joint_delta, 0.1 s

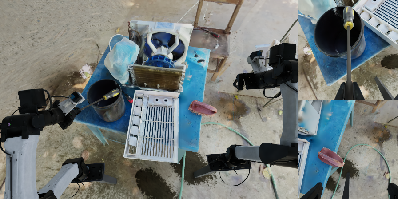R joints -13 76 97 -83 -6 -11, 275 -419 307, 48 0 -88, -1 -100 0, 95. L joints 4 55 73 -75 23 54, 214 326 281, 54 -34 -77, -76 -59 -27, 13. Camera -110 24 882, 51 -1 -86, -7 -100 -3

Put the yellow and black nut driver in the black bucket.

L326603580487263274487
